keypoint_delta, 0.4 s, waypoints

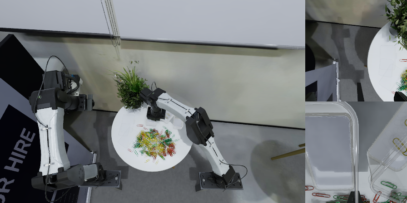R 7 877 425, 1 100 -2, 99 -1 -14, 2. L -327 617 383, 2 88 47, 100 -2 0, 92. Camera 924, -2 84 54, 100 2 0

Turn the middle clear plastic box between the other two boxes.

R500497500475501505523500498 L500500500500500500500499500
